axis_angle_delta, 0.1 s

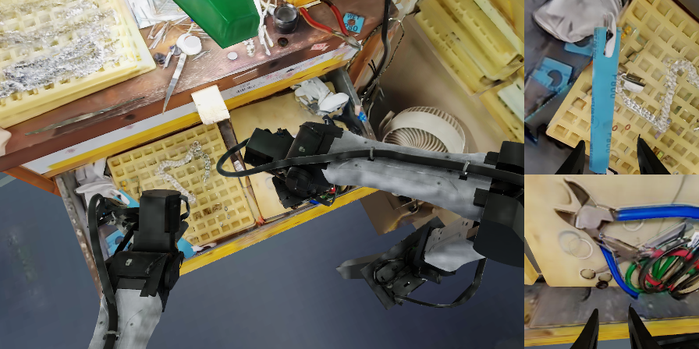R 259 -164 73, 0 -8 -100, -16 -98 8, 26. L 355 121 81, 50 5 -86, 38 -91 17, 45. Camera 158 6 756, 25 -17 -95, -54 -84 1

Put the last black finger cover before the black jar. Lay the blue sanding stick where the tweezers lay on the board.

right position: -0.4 1.2 -1.3; rotation: 0.82 0.27 -0.51 2.0; gripper: 2.6
left position: 0.0 0.8 -2.2; rotation: 0.92 0.11 -0.39 5.4; gripper: 4.5
